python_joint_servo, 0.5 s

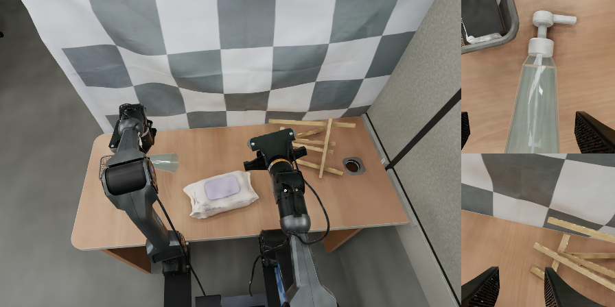R joints 1 42 -35 -1 36 -11, 235 -154 233, 81 1 -59, 13 -98 16, 35. L joints 10 100 -72 7 64 -73, 328 247 107, 4 10 -99, 99 -14 2, 85. Camera -186 -31 913, 52 -1 -85, -6 -100 -3
right.servo_j([0.009, 0.738, -0.611, -0.016, 0.633, -0.194])
right.gripper.move(0.035)
left.servo_j([0.166, 1.745, -1.265, 0.124, 1.125, -1.282])
left.gripper.move(0.085)

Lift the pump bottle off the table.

right.gripper.move(0.036)
left.servo_j([0.093, 1.804, -1.257, 0.160, 1.102, -1.310])
left.gripper.move(0.088)
